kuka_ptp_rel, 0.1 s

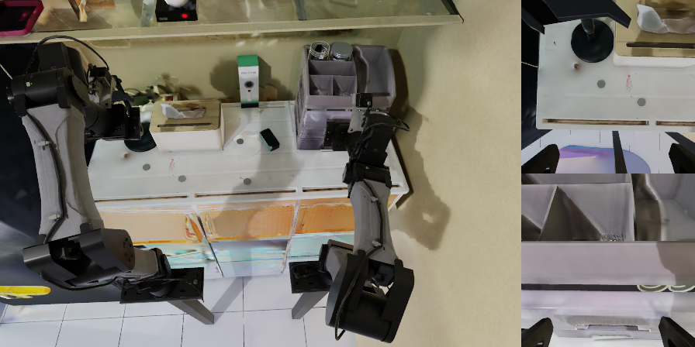R joints -19 54 36 -3 -15 -5, 337 -280 175, 94 -2 -35, -4 -100 -3, 91. L joints 14 77 99 -85 7 10, 273 269 250, 45 -1 -90, 3 -100 3, 92. Camera -178 -23 779, 52 -3 -85, -6 -100 0

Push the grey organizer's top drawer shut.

R: PTP_REL {A1 0.27, A2 0.75, A3 -0.16, A4 1.29, A5 0.32, A6 0.06}
R: GRIP(92.0)
